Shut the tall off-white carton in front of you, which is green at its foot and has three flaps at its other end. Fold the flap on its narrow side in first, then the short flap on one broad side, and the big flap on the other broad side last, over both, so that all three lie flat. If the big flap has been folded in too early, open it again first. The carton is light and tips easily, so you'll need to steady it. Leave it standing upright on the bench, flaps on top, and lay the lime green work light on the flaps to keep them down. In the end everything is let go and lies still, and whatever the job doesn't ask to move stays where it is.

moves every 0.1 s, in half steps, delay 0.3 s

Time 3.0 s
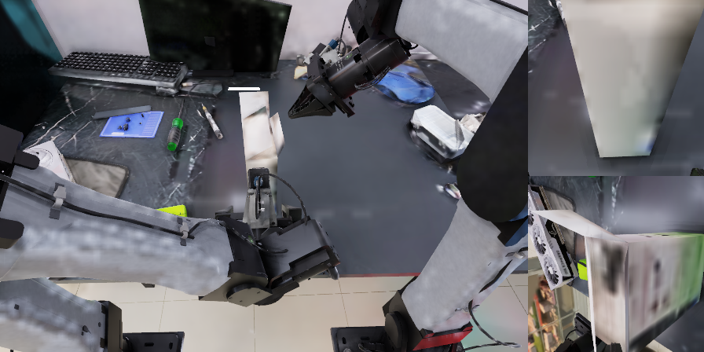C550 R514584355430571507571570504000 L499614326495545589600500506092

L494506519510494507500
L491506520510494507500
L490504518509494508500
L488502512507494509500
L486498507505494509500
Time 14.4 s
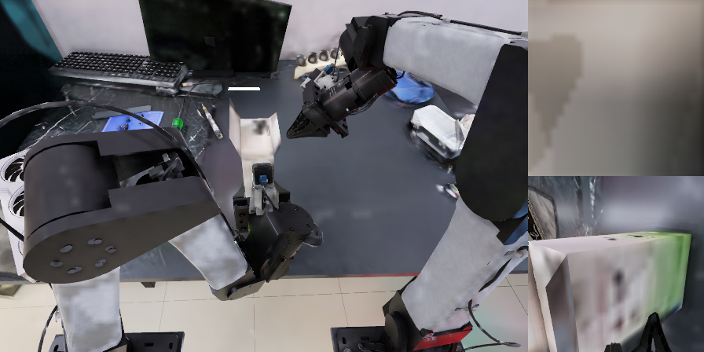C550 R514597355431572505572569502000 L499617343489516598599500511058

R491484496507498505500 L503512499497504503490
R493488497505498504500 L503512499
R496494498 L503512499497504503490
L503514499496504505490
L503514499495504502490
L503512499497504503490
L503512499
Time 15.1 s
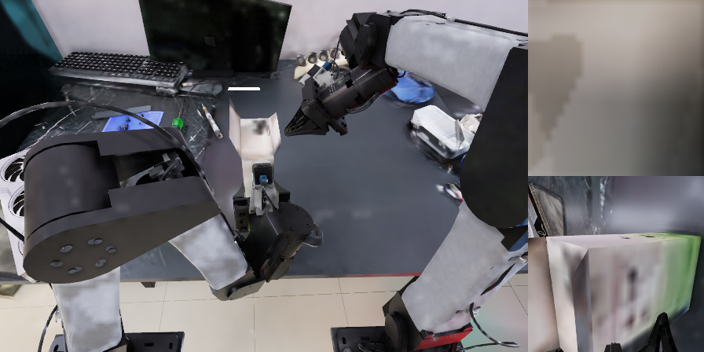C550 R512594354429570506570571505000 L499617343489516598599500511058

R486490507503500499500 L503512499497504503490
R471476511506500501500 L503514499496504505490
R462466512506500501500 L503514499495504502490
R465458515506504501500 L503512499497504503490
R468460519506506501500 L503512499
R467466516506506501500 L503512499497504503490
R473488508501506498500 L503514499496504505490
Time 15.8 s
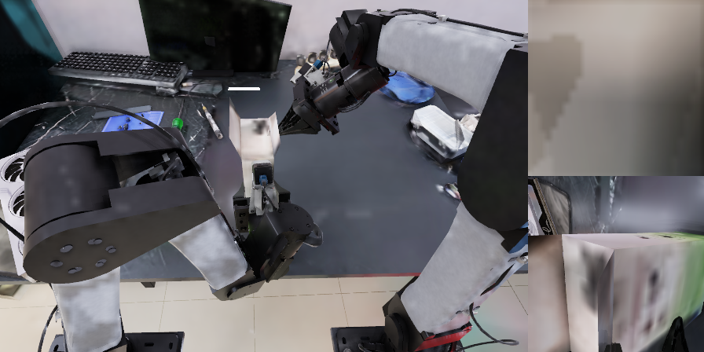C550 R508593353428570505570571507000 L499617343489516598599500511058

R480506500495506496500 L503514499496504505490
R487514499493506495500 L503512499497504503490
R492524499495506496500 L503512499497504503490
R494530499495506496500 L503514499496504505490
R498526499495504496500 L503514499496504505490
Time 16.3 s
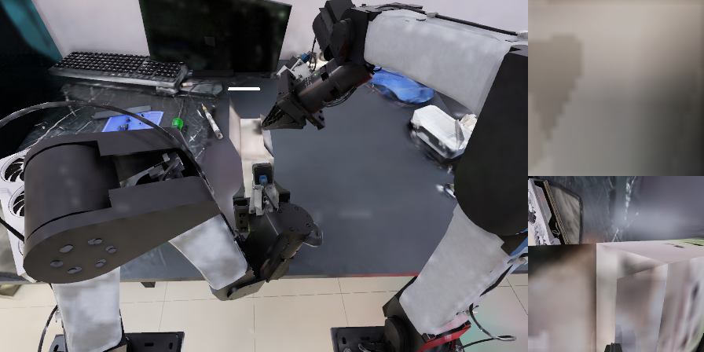C550 R502590354428569506569572508000 L499617343489516598599500511058

R502522501496504494500 L503512499497504503490
R501522503498504495500 L503512499497504503490
R501522503498504495500 L503514499496504505490
R504518502496504494500 L503514499496504505490
R506512502496506494500 L503512499497504503490
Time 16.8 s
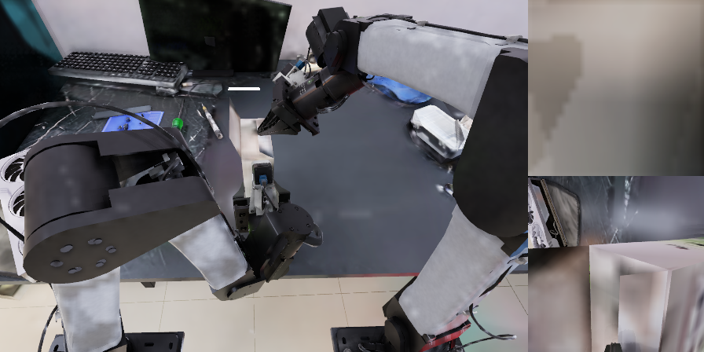C550 R500594353428569506569572507000 L499617343489516598599500511058

R505504504498504495500 L503512499497504503490
R506496502498504495500 L503514499497504503490
R505496504498504495500 L503514499496504505490
R505496504498504495500 L503514499496504505490
R505496504498504495500 L503514499497504503490
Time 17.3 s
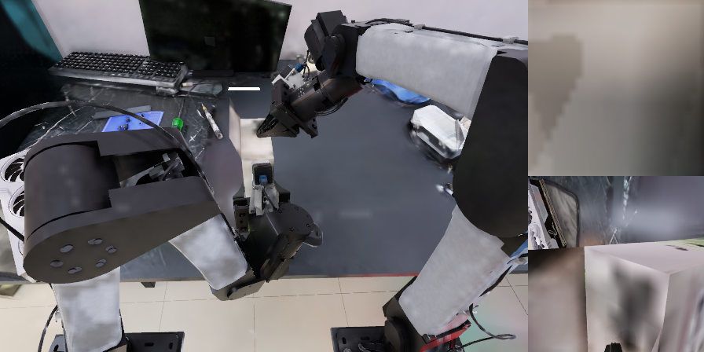C550 R499595353427569506569572507000 L499617343489516598599500511058

R506496507500504496500 L503512499497504503490
R504496506500504496500 L503514499494504504490
R506496507500504496500 L503514499496504505490
R503496508500504496500 L503512499
R502496510 L503512499497504503490
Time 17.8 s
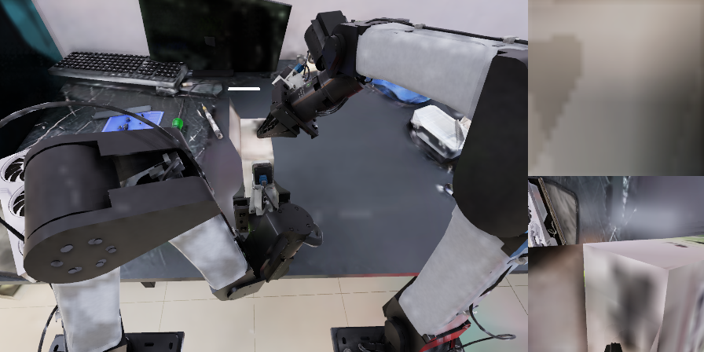C550 R499595353428569505569572506000 L499617343489516598599500511058

R500498509 L503514499497504503490
L503514499497504503490
L503514499496504505490
L503514499496504505490
L503514499494504504490
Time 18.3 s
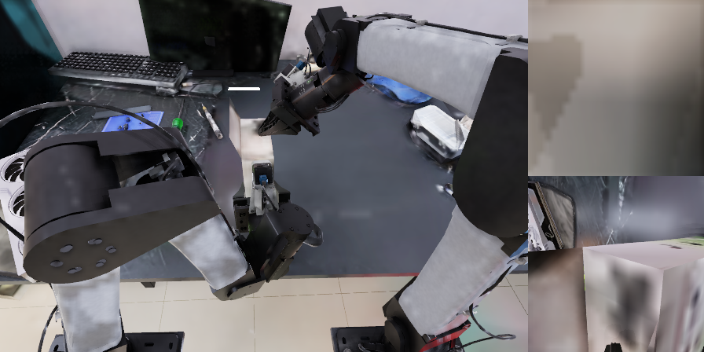C550 R500594354429570507571571505000 L499617343489516598599500511058

L503512499497504503490
L503512499497504503490
L503512499497504503490
L503514499496504505490
L503514499497504503490
L503512499497504503490
L503514499496504505490
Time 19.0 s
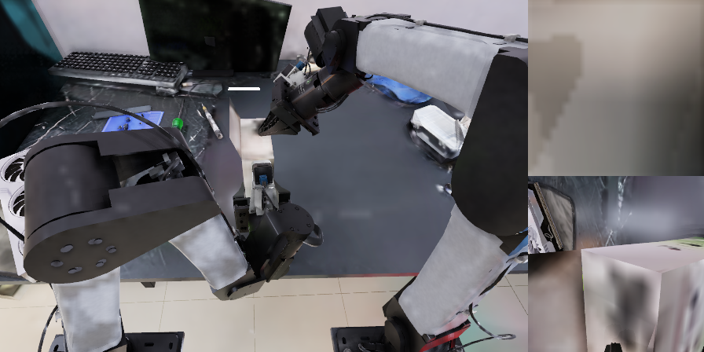C550 R500594354429571506571570505000 L499617343489516598599500511058

R497468501508504492500 L503514499496504505490
R495438502514506482500 L503514499497504503490
R479424508522510470500 L503512499497504503490
R469422515525514463500 L503514499496504505490
R458438517527518457500 L503514499496504505490
R451458522528522456500 L503512499497504503490
R471488522518522464500 L503512499497504503490
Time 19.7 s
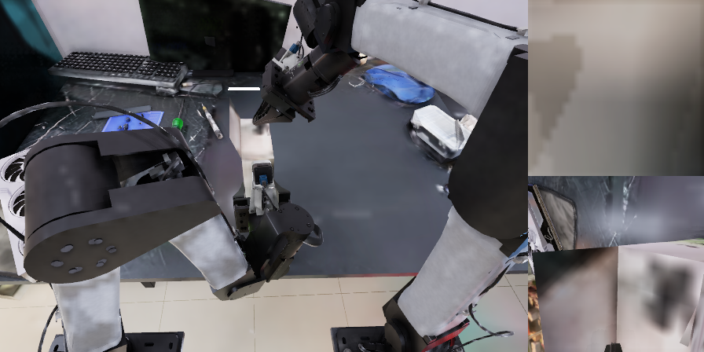C550 R496585354436576510577564508000 L499617343489516598599500511058

R470506524518524464500 L503514499496504505490
R461510524520526463500 L503514499496504505490
R463506521521520468500 L503512499497504503490
R473522517523522467500 L503512499497504503490
R488534523529524463500 L503514499496504505490
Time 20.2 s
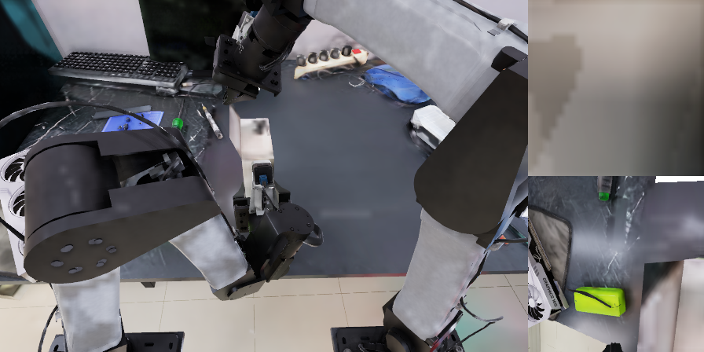C550 R484577355454585525589544511000 L499617343489516598599500511058

R503556519529524458500 L503514499496504505490
R515576515527522457500 L503512499497504503490
R534582513522522459500 L503512499497504503490
R566552514515520470500 L503514499497504503490
R588514519512516483500 L503514499496504505490
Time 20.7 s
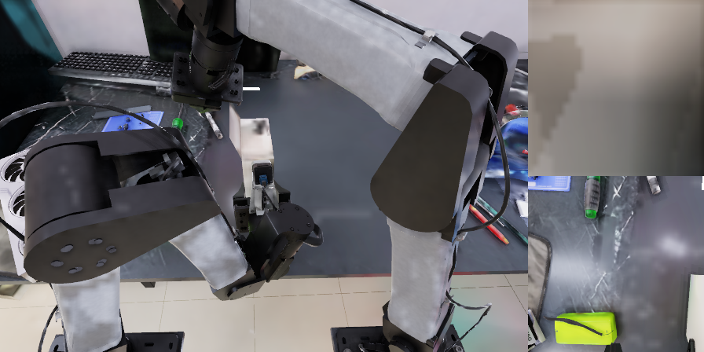C550 R475581355471588538596527511000 L499617343489516598599500511058

R587490516510512491500 L503514499494504504490
R589464515512510498500 L503514499496504505490
R589460510512506498500 L503512499497504503490
R589480506510502498500 L503512499497504503490
R588500503506500496500 L503512499497504503490
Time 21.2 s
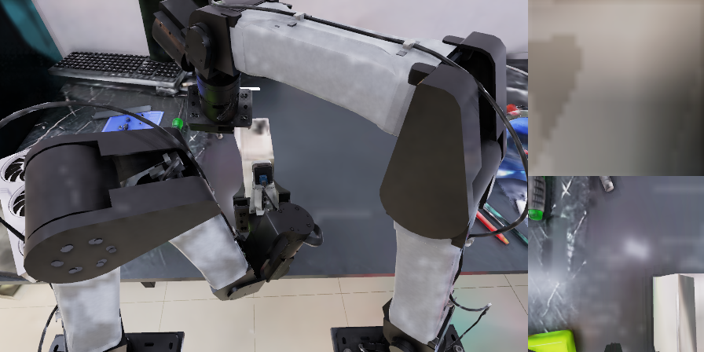C550 R482594355489589544599510504000 L499617343489516598599500511058

R570522494504496495500 L503512499497504503490
R551534487502494496500 L501514498496504505490
R537548486500494496500 L501514498496504505490
R531556489500496496500 L503514499496504505490
R526544491 L503514499497504503490
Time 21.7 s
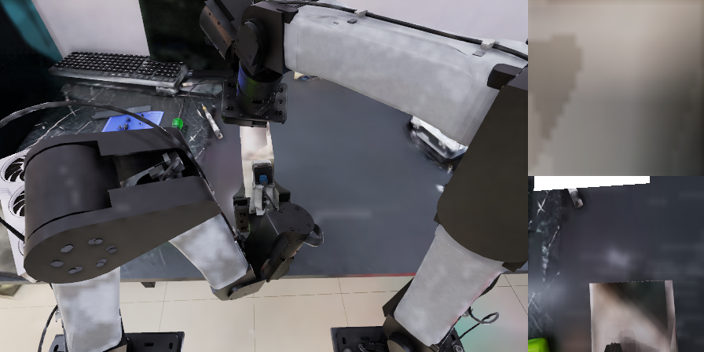C550 R496592357489587548599512502000 L499617343489516598599500512058

R528548490495498491500 L503512499497504503490
R523532497497500492500 L501514498496504505490
R516516503498500495500 L501512498496504505490
R519496502498502495500 L503512499497504503490
R520476500498502495500 L503512499497504503490
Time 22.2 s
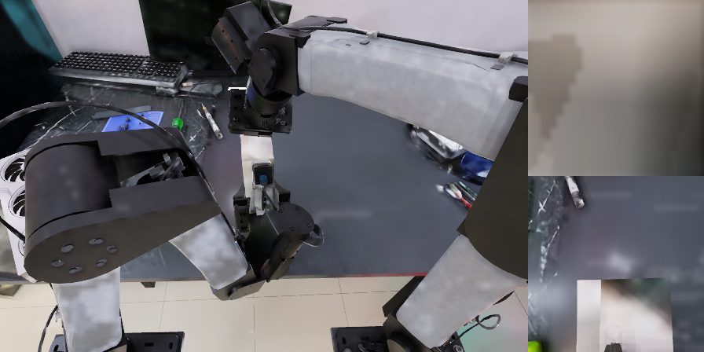C550 R497594357485585551599514505000 L499617343489516598599500512058

R520454498 L503512499497504503490
R516436503 L503512499497504503490
R513452506 L503512499497504503490
R512474507 L501514498496504505490
R513492506 L501514498496504505490
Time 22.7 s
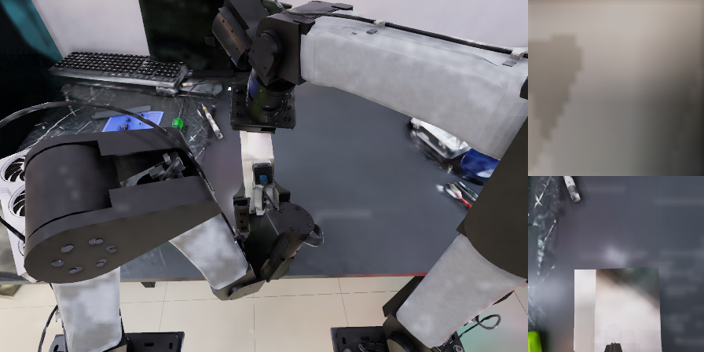C550 R499591355487586548599512505000 L499617343489516598599500512058

R514494504 L503512499497504503490
R513494506 L503512499497504503490
R513494506 L501512498496504505490
R513494506 L501512498496504505490
R509494504 L503512499497504503490
R506494501 L503512499497504503490
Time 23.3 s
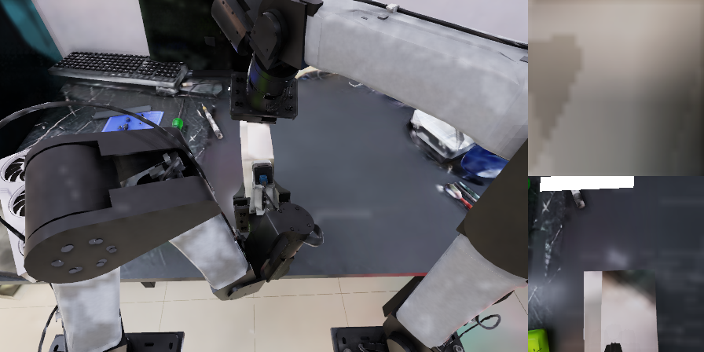C550 R499587355486586549599513505000 L499617343489516598599500512058

R504494500 L503512499497504503490
R504494500 L503512499497504503490
R504494500 L503512499497504503490
R503494499 L501512498496504505490
R503494499 L501514498496504505490
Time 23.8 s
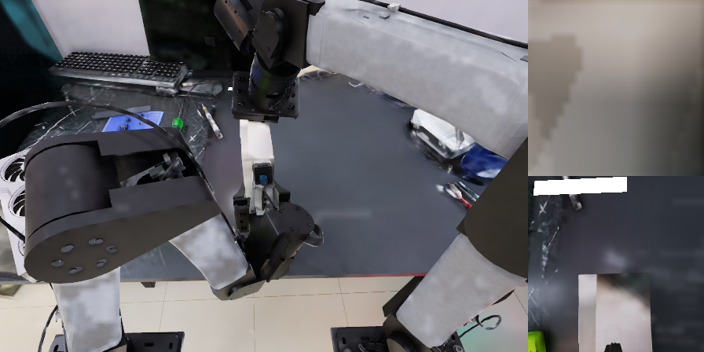C550 R500587356487586550599512505000 L499617343489516598599500512058

R503494499 L503512499497504503490
R500496500 L503512499497504503490
L503512499497504503490
L503512499497504503490
L501512498496504505490
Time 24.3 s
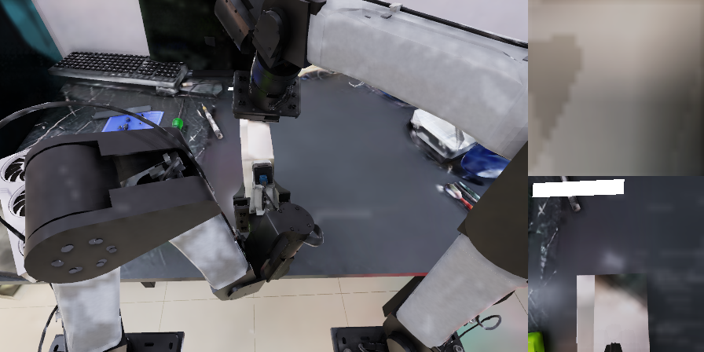C550 R500586356488586550599512504000 L499617343489516598599500512058

R529502493496500498500 L501514498496504505517
R559506484493500495500 L503512499497504503517
R558508482493498495500 L503508499497504501512
R561508476493496497514 L507470503504500491519
R561508476490494498508 L507456505507498488519
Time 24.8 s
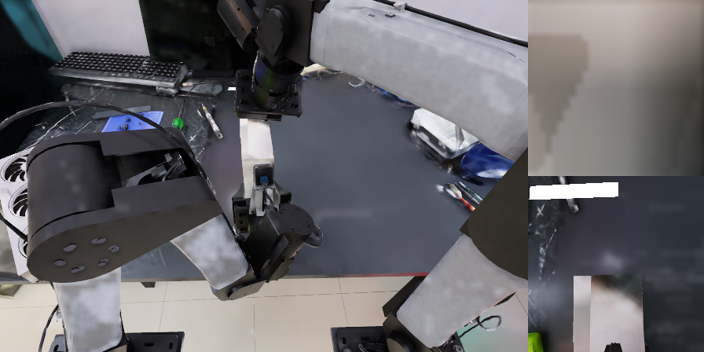C550 R501586356488586550599512504000 L499618343489517598599501511062

R574506475489494500500 L508444506509498484509
R548508480491492500500 L508446506509498484500
R544502480493490501530 L509458500508498486500
R547500481495490502530 L509468493507500490500
R562494483497492503514 L511472490507500490500
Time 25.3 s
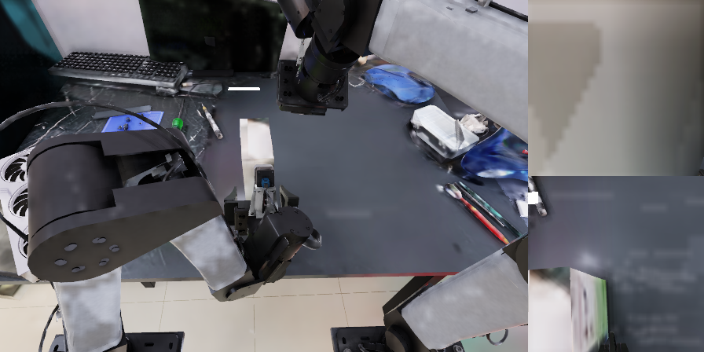C550 R519580354491585551599510500006 L499620342492520598600505508092

R544496484497492503500 L508472491506500492500
R544506480495490502528 L509468475507500490500
R551516478490488502528 L509462458507500490500
R566516474490490502514 L510456448507498488500
R542516479492488503500 L504456460510494482500
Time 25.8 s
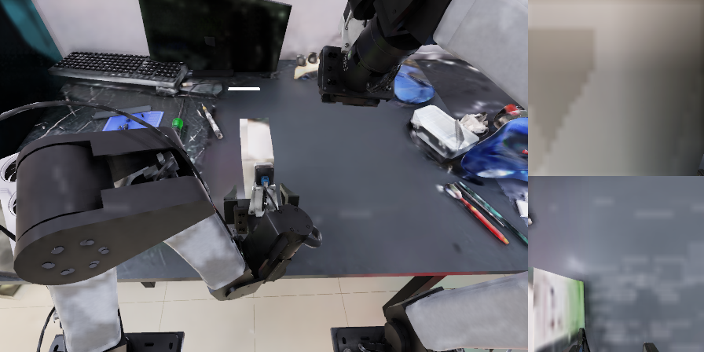C550 R532574353491584554599511500035 L499619342492520598600504508092

R537516479492486503528 L492450468508498482500
R546520479490486502528 L483450469504502486500
R562518477490488502514 L480446465500508489500
R538516484494488504500 L492454473502508486500
R506516492495486507500 L479452478496516489500
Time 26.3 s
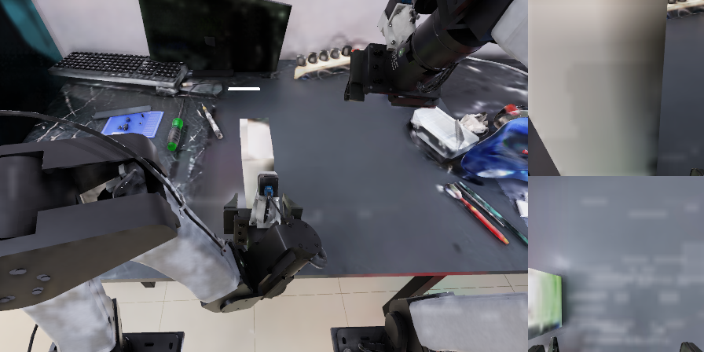C550 R547572349491584554599511500084 L499617335495523597600509503092

R486518496495486507500 L463452480490526498500
R484520497492490508500 L453444482487534501500
R486520498493492506500 L457446488485540504500
R487520499493494506500 L463464495483546510500
R487520499493494506500 L467472501482550512500
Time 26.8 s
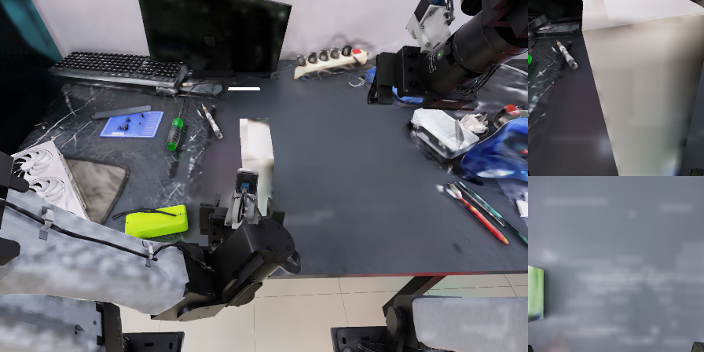C550 R555572347491584553599510502091 L491611330503529596599510493092

R489520500493496506500 L473466517484554511500
R493518501494498504500 L482454527489560510500
R497514501 L487460529488564512500
R499510502 L494456530491570511500
R499506502 L492464523493572512500
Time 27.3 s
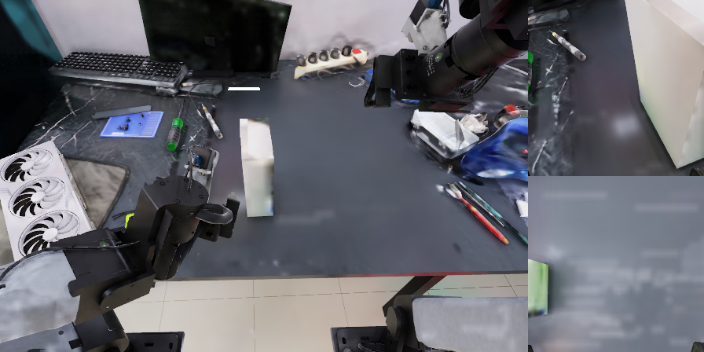C550 R554573346488585552599512504091 L475606332517545588595516474092

L488472519493574512500
L484472513494574513500
L482468512499572513500
L476470509502570512500
L467470510505568513500
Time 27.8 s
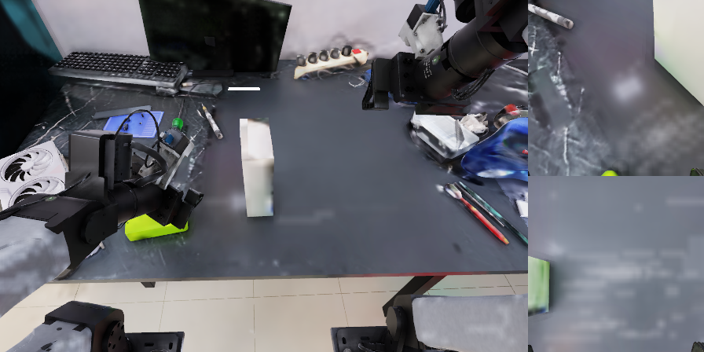C550 R554574347487585550599513504091 L461611337532566567583515446092

L457474509509566515495
L448478508510564517495
L446482509512560518495
L447486512514556519500
L454486515517546516500
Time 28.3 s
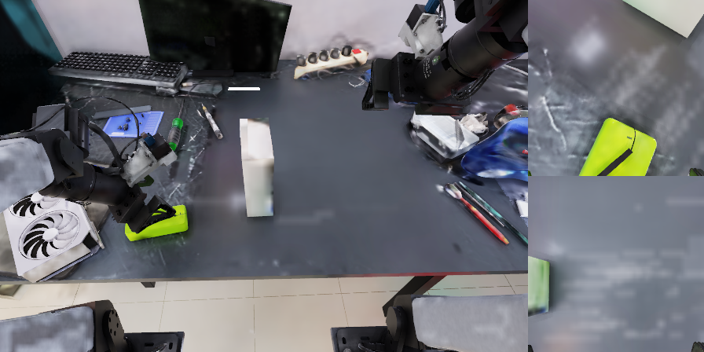C550 R554574347487586550599513504091 L452615333548580536559501419089

L460490511515538515500
L467494505511530516500
L470498504507524514500
L476494509508516512500
L477492512509512510500
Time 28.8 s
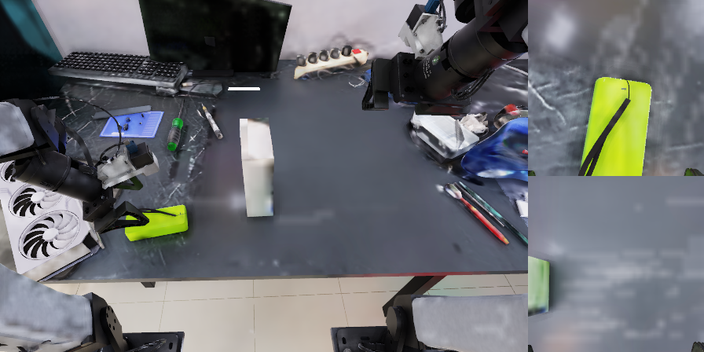C550 R554574347487586550599513504091 L444617330552583519535499406085

L478490510507510509500
L476492509504510511500
L476494509502510510500
L476494509504510511500
L477494512505510509500
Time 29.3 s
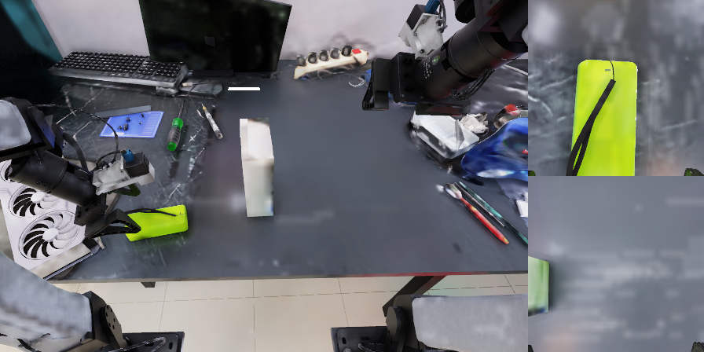C550 R554574347487586550599513504091 L441619328552585512527498404085

L481490514507506509500
L484488517508504508500
L486486518508502508500
L488484519508502508500
L488484519508502508500
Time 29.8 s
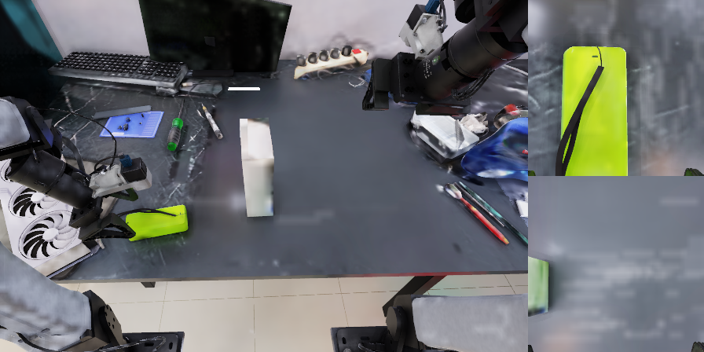C550 R554574347487586550599513504091 L440621326551585508522495403085

L487484520508500506500
L491488516507500505500
L496492509
L498496506
L498496504
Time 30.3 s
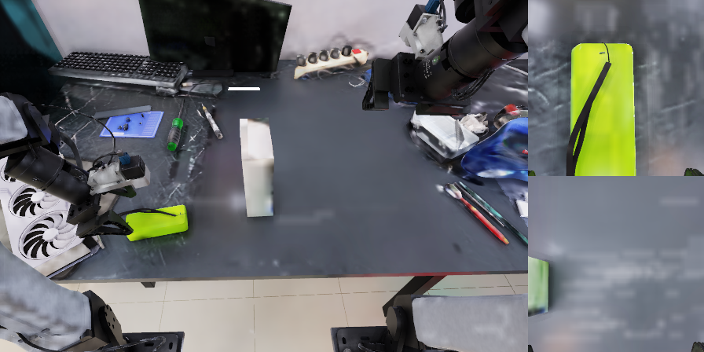C550 R554574347487586550599513504091 L439620328550586509521497402085

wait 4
L516522498498500499500
L532548497496500498500
L548568484489500495500
L560582472482498492500
L557586475482496492500
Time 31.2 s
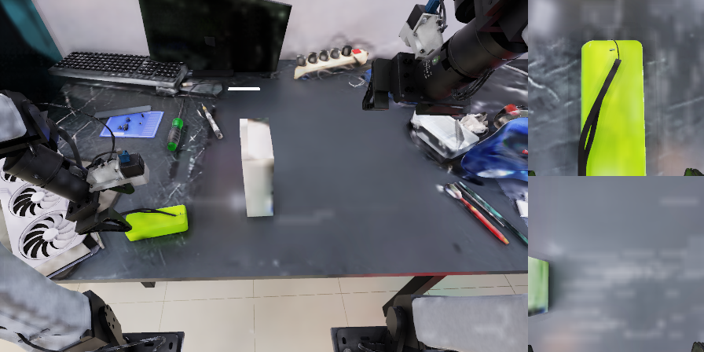C550 R554574347487586550599513504091 L438620330548587512521502402085

L549576473482496492495
L542562468480494491495
L522532485488494493483
L506514501493492495485
L504508502493494495470
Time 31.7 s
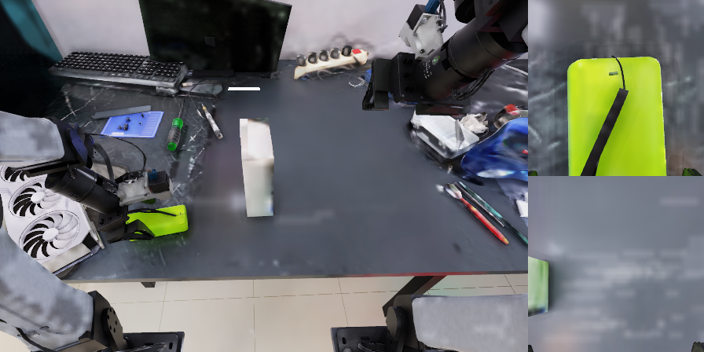C550 R554574347487586550599513504091 L445632331547588512519503402082

L504508500493494495477
L505508498495496496489
L506508496495498496490
L506508496495498496490
L506508496495496496490
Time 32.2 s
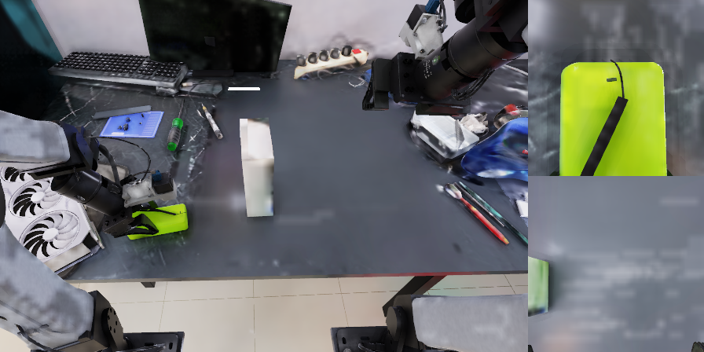C550 R554574347487586550599513504091 L446634332547588512521502402054

L505508498495496496490
L506508496495498496490
L512472498499488497490
L515434500503478499490
L527404508505464498490
L536386518509456500490
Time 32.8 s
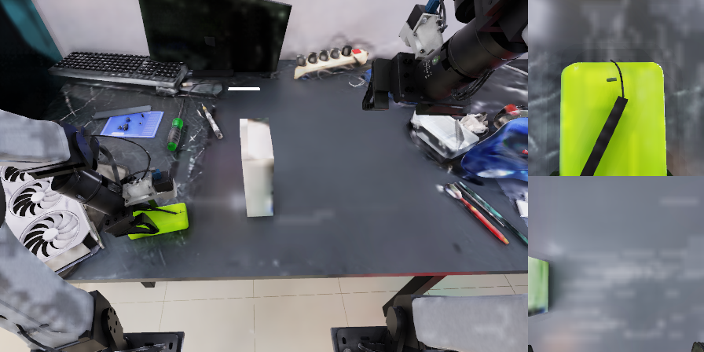C550 R554574347487586550599513504091 L446634332547587512524501403054

L544384524505448498490
L546386524502444496490
L546386524500440496490
L544386524500438496490
L542386523499436497490
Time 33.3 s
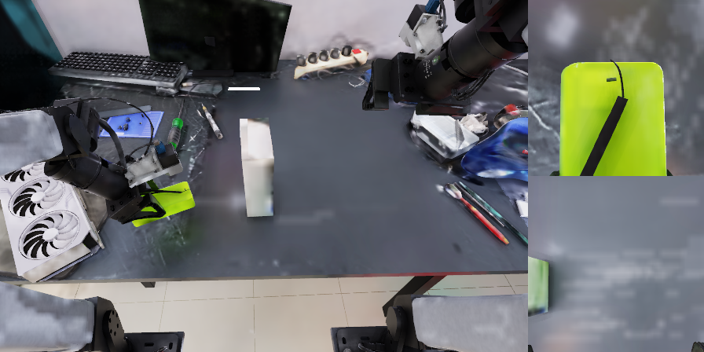C550 R554574347487586550599513504091 L452617333544587523543502410054

L540384524501434498490
L540398528500432500490
L539410530497430501490
L541422531499430502490
L543432536501430503490
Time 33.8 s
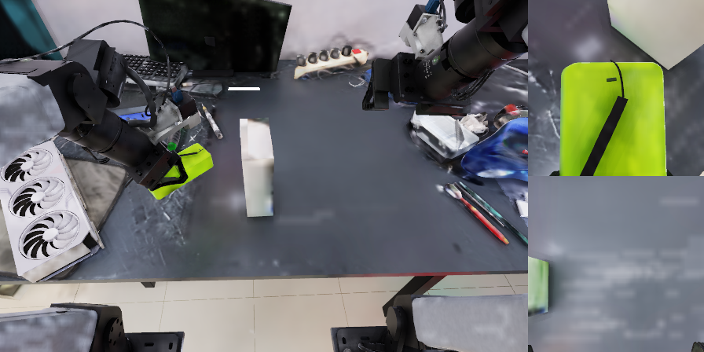C550 R554574347487586550599513504091 L464597338535587534570500428054

L547444538503432503490
L550452541506432502490
L534462537509444504490
L534472537509446504490
L532474536511450505490
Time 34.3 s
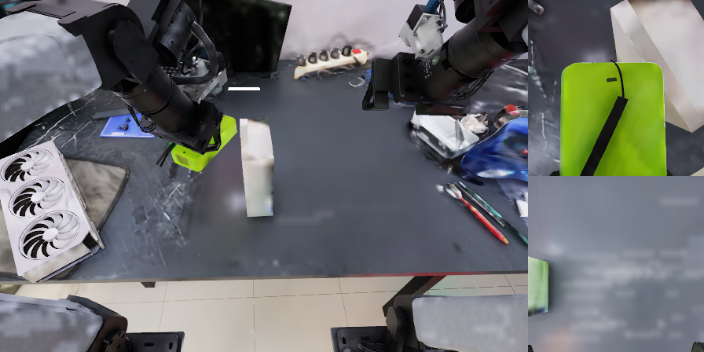C550 R554574347487586550599513504091 L476586342523589539588498453054

L539476536512454503490
L521476527512464503490
L513474525514466504490
L509472526514470504490
L510472526514474504490
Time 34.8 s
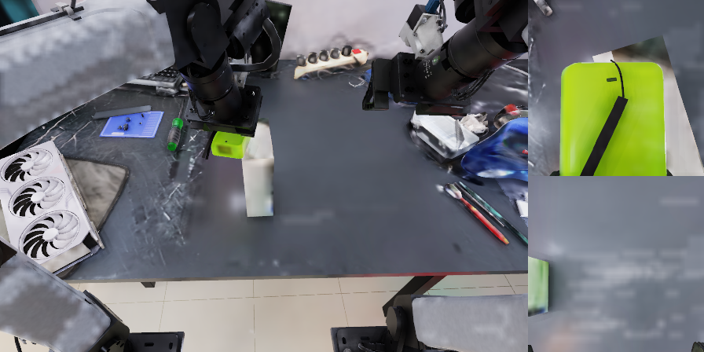C550 R554574347487586550599513504091 L490585348510590542598498480054

L502476520513480506490
L499476517513482506490
L500474515513484506490
L504474517513486506490
L504474517513486506490
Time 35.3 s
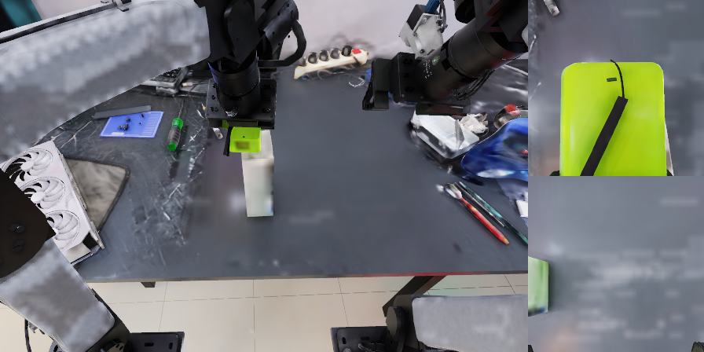C550 R554574347487586550599513504091 L494585352504590543600499494054

L504476517513486506490
L502476516513486506490
L496474514513490506490
L492474509512492507490
L490472509512496507490
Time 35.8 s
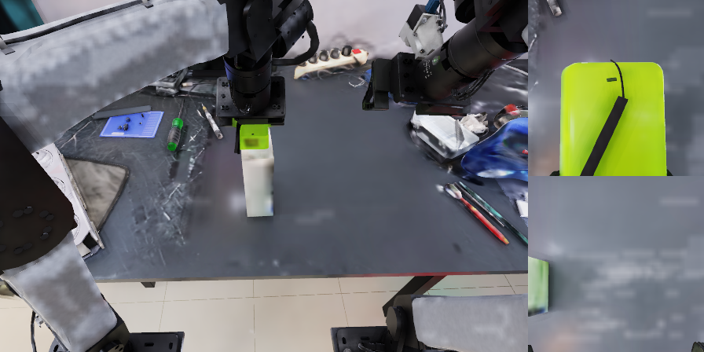C550 R554574347487586550599513504091 L497585353500590543600499502054

L492474508513496506490
L491474507511498505490
L491476507510498507490
L491476507511498505490
L493482506509498504490
